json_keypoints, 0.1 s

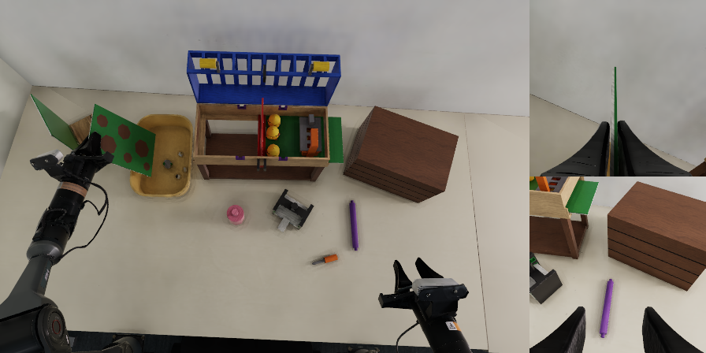R 236 -319 274, 81 13 -57, 16 -99 -1, 39. L 491 387 220, 97 -8 -23, 5 -87 49, 4. Camera 195 -3 1002, 28 -2 -96, 5 -100 3
{"right": {"points": [138.4, -335.2, 342.6, 231.0, -290.0, 274.2, 240.2, -348.7, 273.8]}, "left": {"points": [374.9, 395.7, 247.5, 492.0, 376.3, 226.1, 490.9, 397.0, 214.4]}}

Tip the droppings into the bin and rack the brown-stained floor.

{"right": {"points": [138.5, -335.3, 342.8, 231.0, -289.7, 274.4, 240.4, -349.2, 274.0]}, "left": {"points": [374.8, 395.8, 280.5, 491.9, 377.7, 259.0, 491.1, 395.0, 249.1]}}
